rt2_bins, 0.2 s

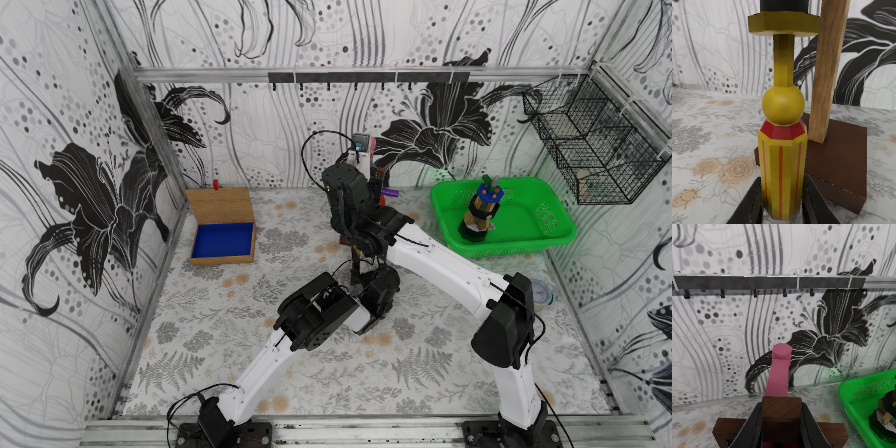R 461 7 381, 97 -23 -10, -23 -97 -1, 25. L 460 2 55, 97 26 -5, 26 -97 -1, 24. Camera -143 68 919, 63 0 -78, -1 -100 0

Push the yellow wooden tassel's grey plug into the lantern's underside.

0 128 128 128 128 128 128 255 128 128 126 128 128 128 255
